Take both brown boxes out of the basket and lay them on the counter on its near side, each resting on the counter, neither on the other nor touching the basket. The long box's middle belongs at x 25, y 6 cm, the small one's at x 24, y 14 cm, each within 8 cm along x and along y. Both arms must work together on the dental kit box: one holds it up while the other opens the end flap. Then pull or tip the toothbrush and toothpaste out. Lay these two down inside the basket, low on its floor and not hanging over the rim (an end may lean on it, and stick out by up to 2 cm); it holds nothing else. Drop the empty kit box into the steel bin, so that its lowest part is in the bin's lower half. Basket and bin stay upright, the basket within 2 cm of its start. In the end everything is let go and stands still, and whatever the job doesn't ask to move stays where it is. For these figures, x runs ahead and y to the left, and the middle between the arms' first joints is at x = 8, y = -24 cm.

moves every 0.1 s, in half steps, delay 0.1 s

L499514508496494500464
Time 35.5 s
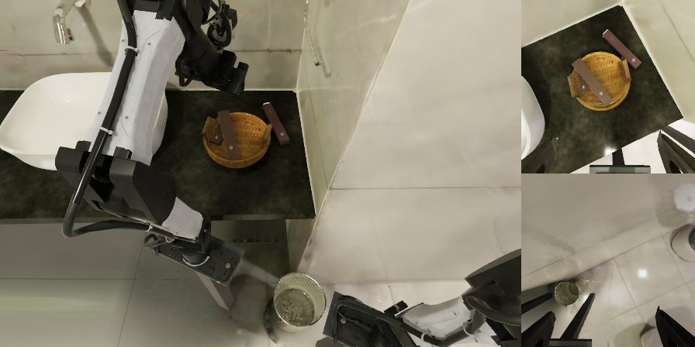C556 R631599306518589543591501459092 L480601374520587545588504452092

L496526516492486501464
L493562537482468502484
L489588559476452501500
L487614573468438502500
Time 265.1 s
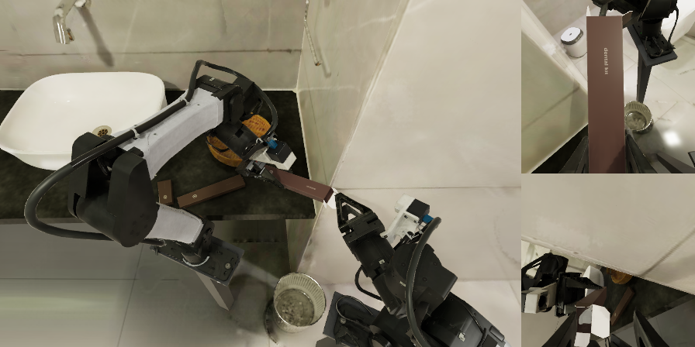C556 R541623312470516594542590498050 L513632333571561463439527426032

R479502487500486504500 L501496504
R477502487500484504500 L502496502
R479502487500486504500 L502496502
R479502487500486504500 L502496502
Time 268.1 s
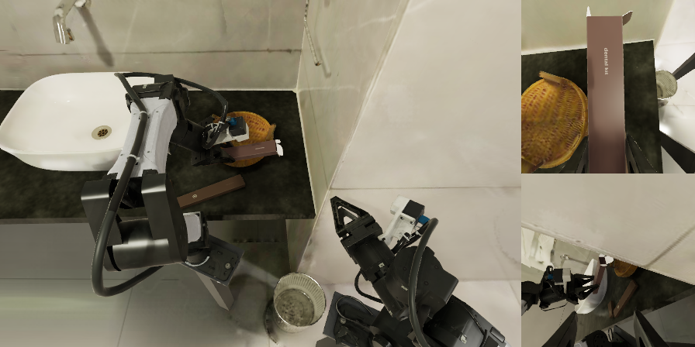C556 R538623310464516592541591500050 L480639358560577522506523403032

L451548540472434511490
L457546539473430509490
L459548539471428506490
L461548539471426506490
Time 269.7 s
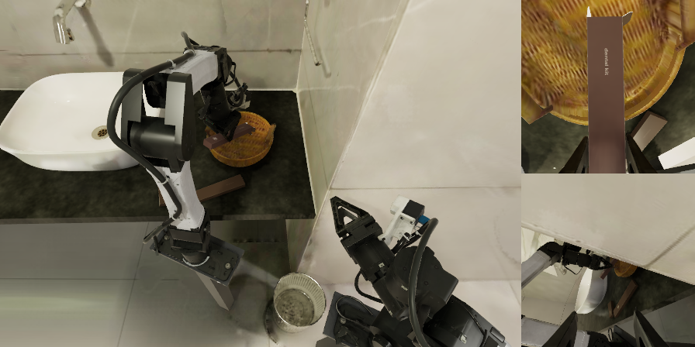C556 R538623310464516592541591500050 L476653384507600500573495432032

L499480526479500536490
L495490522489500527490
L490498517498500520490
L485500506502500514490
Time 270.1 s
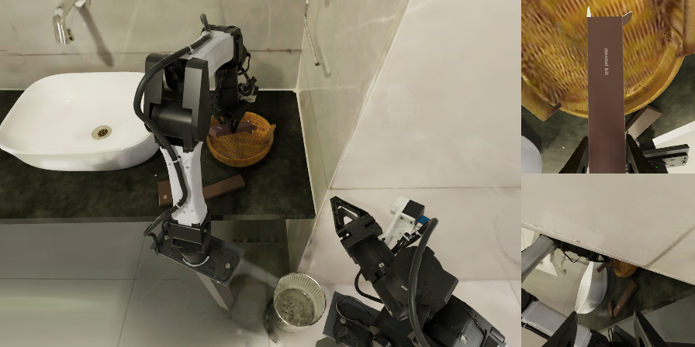C556 R538623310464516592541591500050 L478650388496599488574495433032

L488500502502502512490
L488502501501502512490
L490502501501502512490
L492502501501502510490
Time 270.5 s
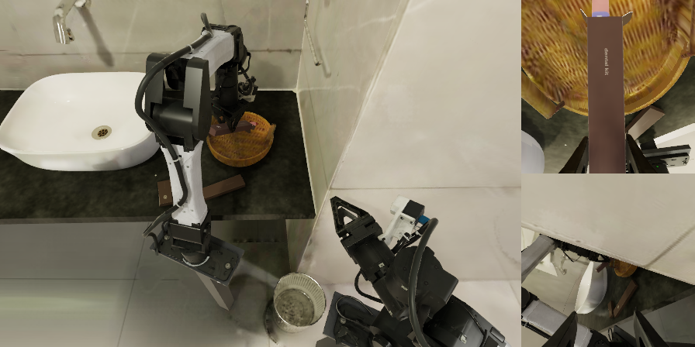C556 R538623310464516592541591500050 L476650388493599489574498433032

L494502499501502506490
hold
hold
hold
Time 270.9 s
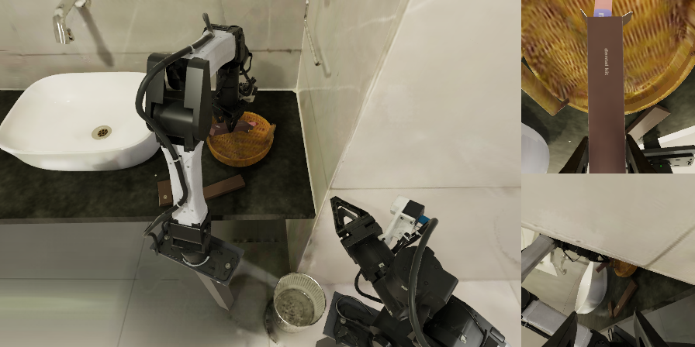C556 R538623310464516592541591500050 L476650389490599490574500433032

L502502496
L502502496
L500502496
L500502496
L500502496
L500502496
L494494487496498500490
L488486480492498499490
L485478478492496497490
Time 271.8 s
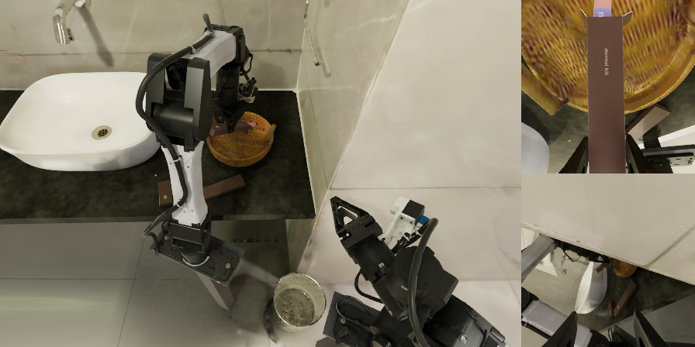C556 R538623310464516592541591500050 L475650387489599487574499432032

L484472482495496495490
L482470484496494498490
L480470485498496500490
L488472497
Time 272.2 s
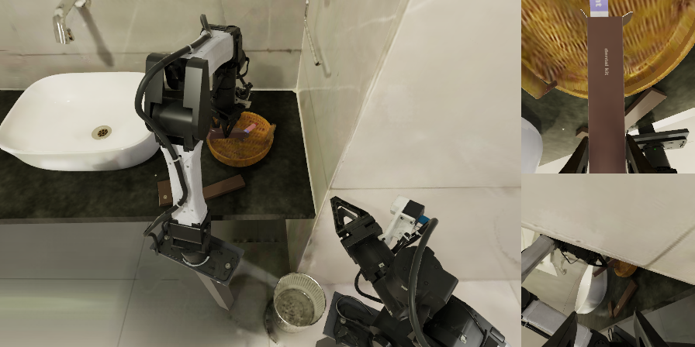C556 R538623310464516592541591500050 L473649382488597478575494434032

L493474505506498497490
L495476507508500497490
L495476509510500497490
L495476509510500497490
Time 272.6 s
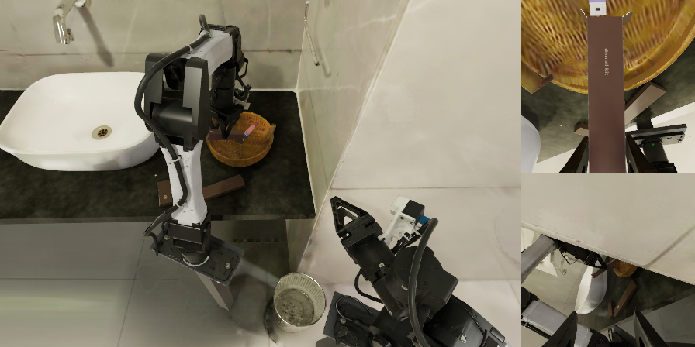C556 R538623310464516592541591500050 L473648381488597477575494435032

L495476509508500497490
L497480510508500497490
L499488508
L500494504
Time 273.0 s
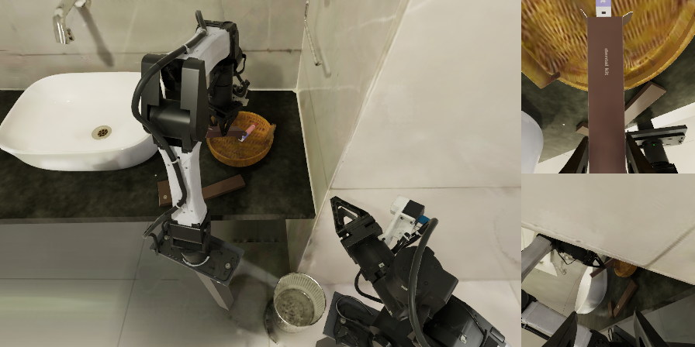C556 R538623310464516592541591500050 L472646382489597480576496435032

L500498504
L500498502
hold
hold
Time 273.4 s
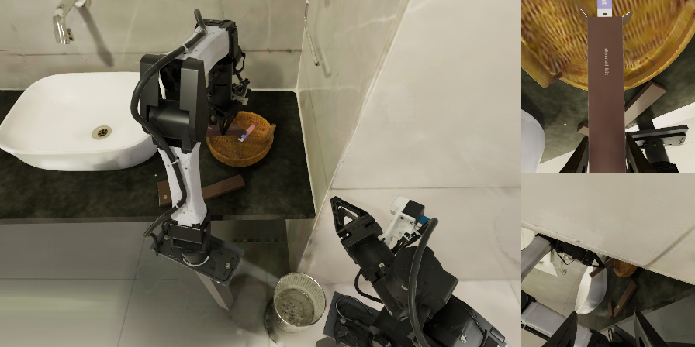C556 R538623310464516592541591500050 L472646382489598481575496434032

hold
L505498511501512504490
L507498523505524509490
L508498531506536513490
L508504533504544519490
L508508533501548522490
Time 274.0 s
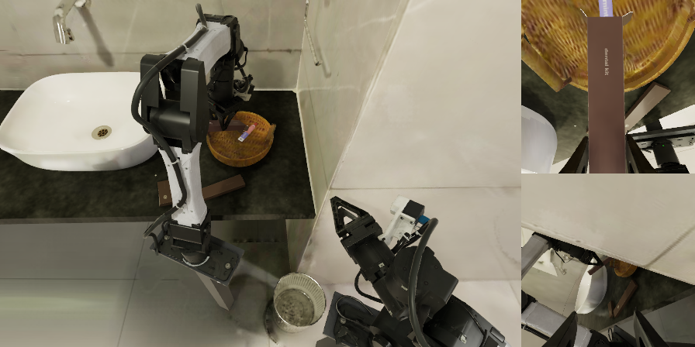C556 R538623310464516592541591500050 L472643385486598487569500427032

L507512537499548526490
L510516535498548530490
L512514536496546532490
L512512534496544534490
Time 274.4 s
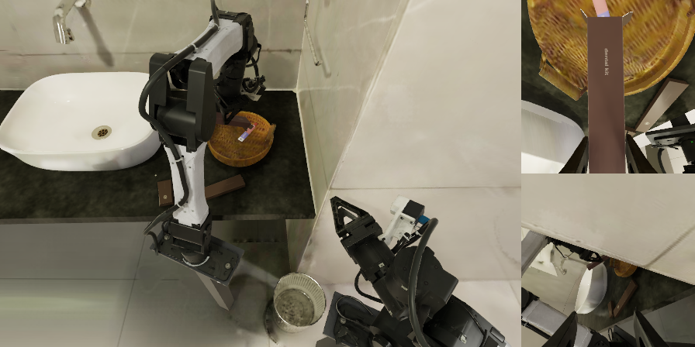C556 R538623310464516592541591500050 L475641390473596495546509412032

L512510532495544538490
L513510528493542539490
L513508528493542541490
L507510523494534535490
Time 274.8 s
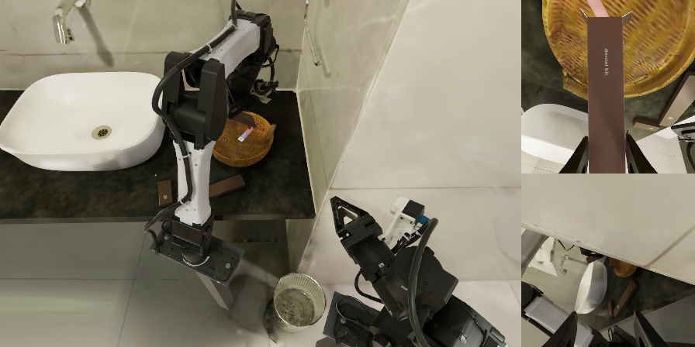C556 R538623310464516592541591500050 L478640395459591504525515404032

L504510519494528532490
L499512512493518523490
L499516508494512517490
L500520504494506513490
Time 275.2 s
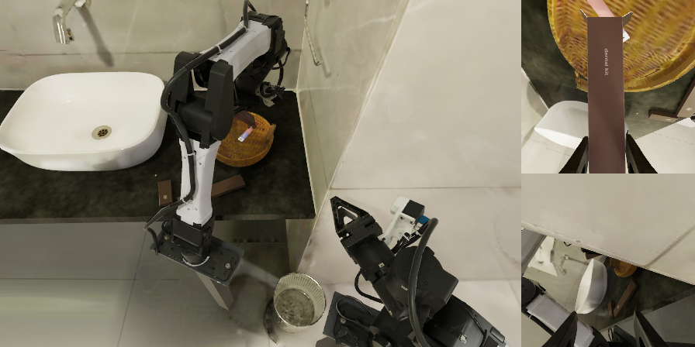C556 R538623310464516592541591500050 L478638397452587508514517402032

L500520502493504511490
L502522502493504509490
L502522502493504509490
L502520502495504507490
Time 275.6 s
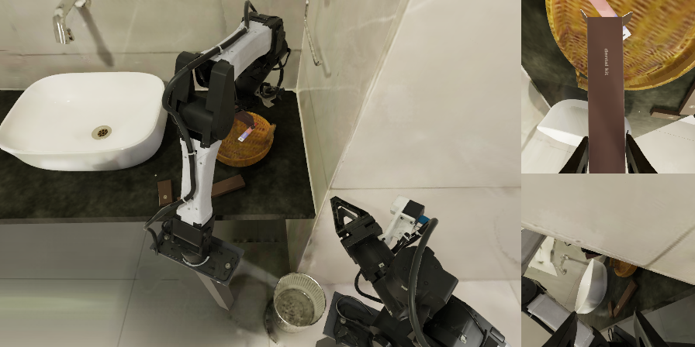C556 R538623310464516592541591500050 L478639398450586508512516402032

L502510500
L500504500
L498504500
L498504498
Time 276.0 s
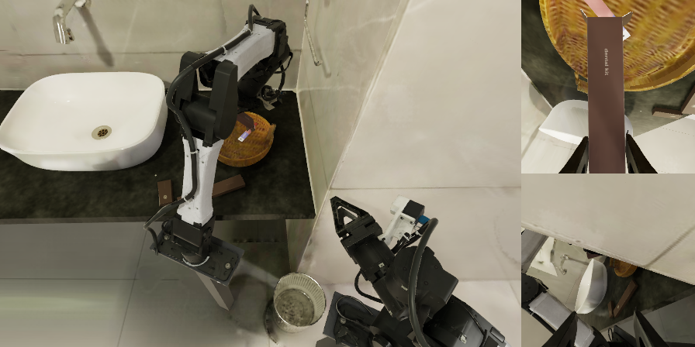C556 R538623310464516592541591500050 L478640398448585508510515402032

L498504498
L498504498
L498504498
L498504498
L499504496
L498504498
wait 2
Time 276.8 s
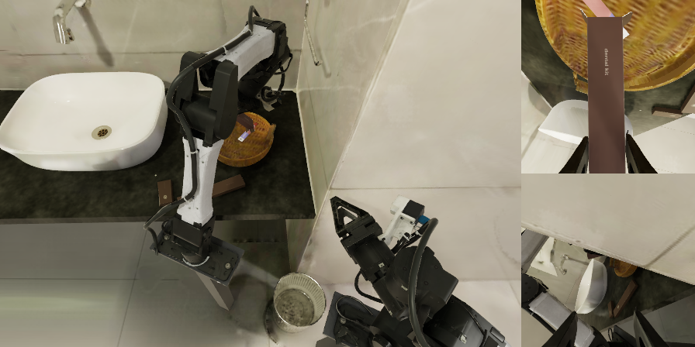C556 R538623310464516592541591500050 L478641398448585507510514402032

hold
L487500492504496484490
L474498485508494471490
L461486473512492453490
L453464470519490442490
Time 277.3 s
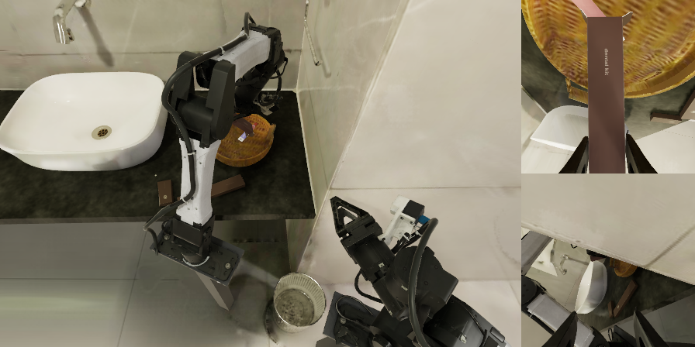C556 R538623310464516592541591500050 L475645396453588506513513402032

L460462465520492436490
L471472460518498434490
L484482452515504431490
L493482447515508429490
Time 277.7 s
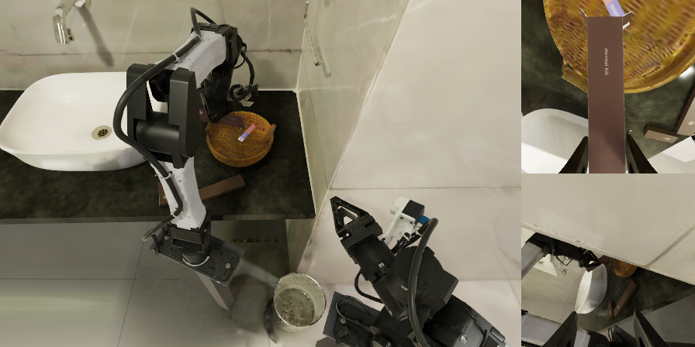C556 R538623310464516592541591500050 L463643390482597513528518406032

L507480440517514430490
L518478440521518428490
L535474432521524432490
L545470427522528436490
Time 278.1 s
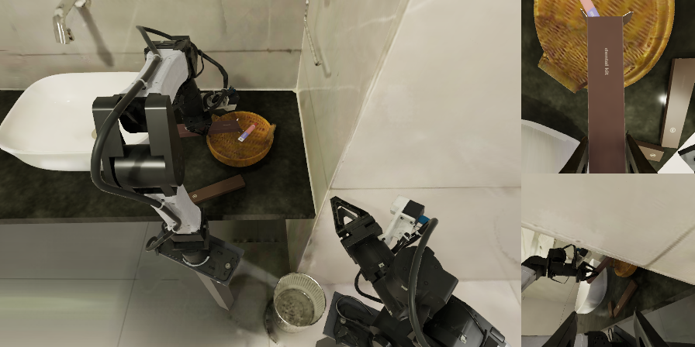C556 R538623310464516592541591500050 L460643378514597518532513406032

L561466417521534444490
L570462408520536450490
L583460403519540458490
L587458402521540464490
